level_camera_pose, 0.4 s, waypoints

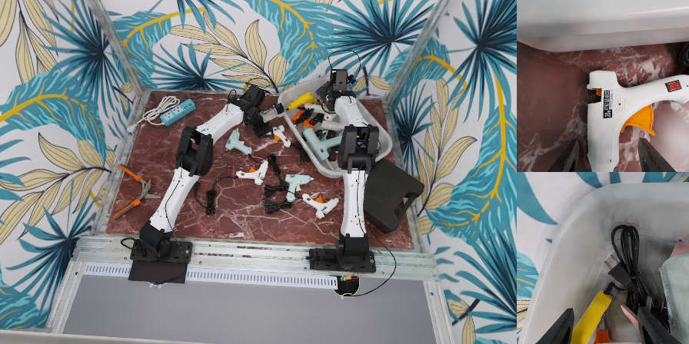R 289 864 847, 1 68 73, 65 55 -53, 58. L 43 913 701, 52 83 20, 36 0 -93, 51. Camera 951, 0 88 48, 100 0 0
R572716462501568573565555447058 L511728425552583520536500407051

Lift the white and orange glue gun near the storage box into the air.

R571717460500570571565554446059 L511733425549585519538499407050
